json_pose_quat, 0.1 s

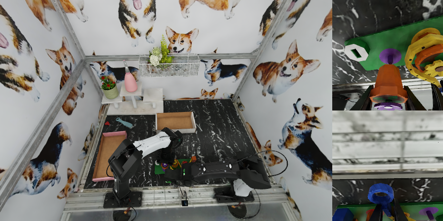R 76 -18 36, 17 0 -99, 1 100 0, 15. L 157 74 74, -27 7 -96, -24 -97 0, 42. Camera -121 78 895, 65 -3 -76, -4 -100 0
{"right": {"position": [0.076, -0.018, 0.036], "rotation": [0.084, 0.003, 0.996, 0.002], "gripper": 0.015}, "left": {"position": [0.157, 0.074, 0.074], "rotation": [0.019, -0.983, 0.119, 0.139], "gripper": 0.042}}

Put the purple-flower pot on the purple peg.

{"right": {"gripper": 0.014}, "left": {"position": [0.158, 0.071, 0.061], "rotation": [0.019, -0.983, 0.122, 0.138], "gripper": 0.000}}
